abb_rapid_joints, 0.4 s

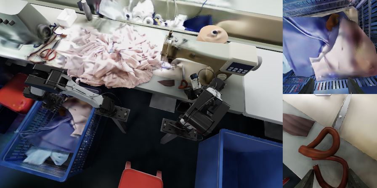R joints -26 75 28 -22 -34 -55, 257 -228 40, 51 38 -77, 59 -81 -1, 55. L joints 96 127 72 -25 0 14, -43 621 -69, -2 18 -98, 99 -14 -4, 54. Camera -206 -34 833, 40 11 -91, 26 -97 0
T_ROB_R: MoveAbsJ [-25.7,75.1,27.9,-21.8,-34.5,-54.8], vmax, fine, tool0;
T_ROB_R: g_MoveTo 55.3;
T_ROB_L: MoveAbsJ [96.2,126.6,72.3,-25.1,0.0,14.5], vmax, fine, tool0;
T_ROB_L: g_MoveTo 54.0;

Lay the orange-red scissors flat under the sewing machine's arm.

T_ROB_R: MoveAbsJ [-9.6,72.0,23.5,-6.1,-19.1,-18.9], vmax, fine, tool0;
T_ROB_R: g_MoveTo 15.2;
T_ROB_L: MoveAbsJ [96.2,126.6,72.3,-25.1,0.1,14.5], vmax, fine, tool0;
T_ROB_L: g_MoveTo 55.4;
